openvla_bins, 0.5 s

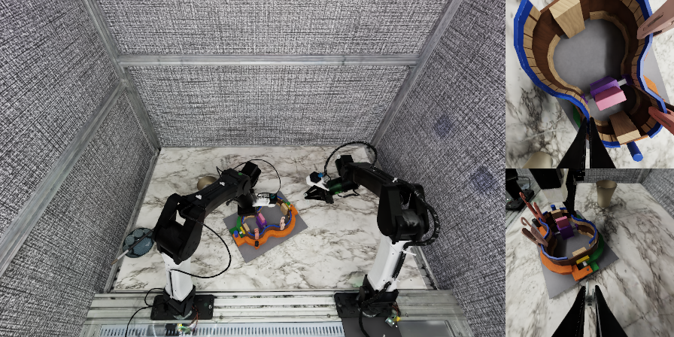R 223 110 915, -82 36 44, 0 -77 63, 11. L -4 171 899, 24 57 78, 6 80 -60, 3. Camera 880, 0 -64 -77

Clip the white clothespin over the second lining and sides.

128 128 128 128 128 128 0 128 127 130 126 124 128 0
